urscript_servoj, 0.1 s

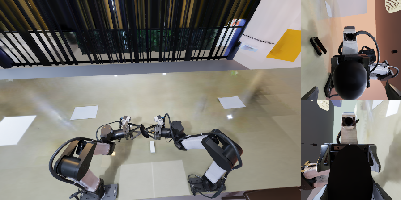R joints 35 98 35 61 -46 81, 267 27 193, 15 99 -2, 12 -4 -99, 58. L joints -15 96 27 76 66 -90, 281 73 196, 16 -99 4, -10 3 99, 91. Camera -79 22 861, 67 -4 -74, -6 -100 0
servoj([0.6148, 1.7174, 0.6132, 1.0603, -0.8037, 1.4212]) # right
rq_move(95) # right
servoj([-0.2686, 1.6811, 0.4651, 1.3206, 1.1500, -1.5703]) # left
rq_move(3) # left

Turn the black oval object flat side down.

rq_move(126) # right
servoj([-0.3192, 1.6998, 0.4918, 1.2946, 1.0904, -1.5557]) # left
rq_move(0) # left
